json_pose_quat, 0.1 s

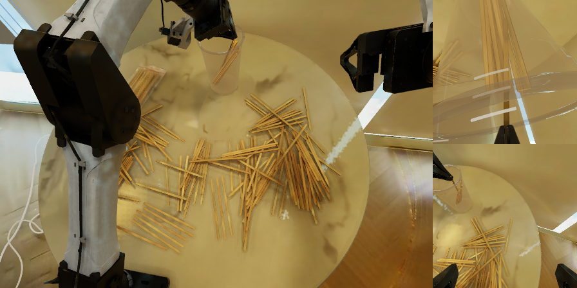R 361 -158 282, 71 28 -65, 33 -94 -4, 94. L 524 74 171, 27 -50 -82, 96 18 21, 4. Camera 60 0 551, 45 15 -88, 16 -98 -8
{"right": {"position": [0.361, -0.158, 0.282], "rotation": [0.088, -0.897, -0.146, -0.407], "gripper": 0.094}, "left": {"position": [0.524, 0.074, 0.171], "rotation": [0.279, 0.632, 0.716, -0.101], "gripper": 0.004}}

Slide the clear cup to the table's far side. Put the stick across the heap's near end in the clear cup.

{"left": {"position": [0.532, 0.078, 0.149], "rotation": [0.263, 0.623, 0.729, -0.106], "gripper": 0.000}}
